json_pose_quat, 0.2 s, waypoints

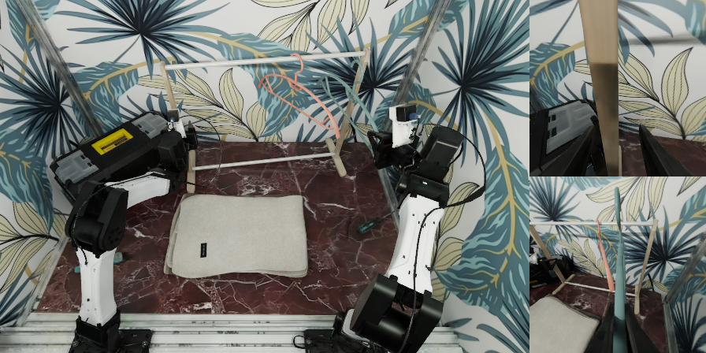R 402 -371 387, 92 36 -18, 37 -93 -1, 10. L 607 186 234, 99 15 -1, 15 -99 -1, 56. Camera -144 -86 884, 63 -1 -77, 0 -100 1
{"right": {"position": [0.402, -0.371, 0.387], "rotation": [0.123, -0.754, -0.140, -0.630], "gripper": 0.010}, "left": {"position": [0.607, 0.186, 0.234], "rotation": [0.056, -0.709, -0.050, -0.701], "gripper": 0.056}}

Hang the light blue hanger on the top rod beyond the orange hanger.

{"right": {"rotation": [0.122, -0.753, -0.141, -0.631], "gripper": 0.000}, "left": {"position": [0.608, 0.186, 0.233], "rotation": [0.055, -0.709, -0.050, -0.701]}}
